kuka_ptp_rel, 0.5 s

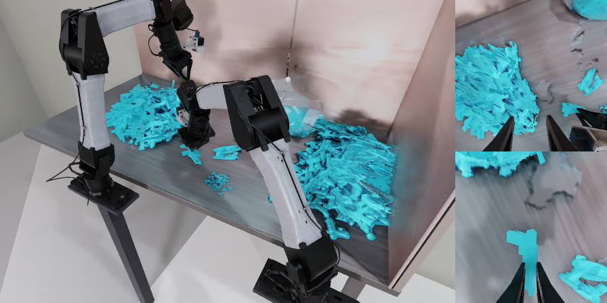R joints 60 134 110 -44 0 -2, 267 163 48, 18 33 -93, 89 -46 1, 16. L joints -3 103 106 -74 0 15, 397 285 227, 32 -2 -95, -31 -95 -8, 42. Camera -314 -297 602, 68 39 -62, 50 -87 0

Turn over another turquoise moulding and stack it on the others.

R: PTP_REL {A1 -0.06, A2 0.05, A3 -0.07, A4 0.02, A5 -0.11, A6 -0.19}
R: GRIP(9.2)
L: PTP_REL {A1 0.00, A2 -0.13, A3 -0.06, A4 0.00, A5 0.00, A6 0.00}
L: GRIP(42.8)
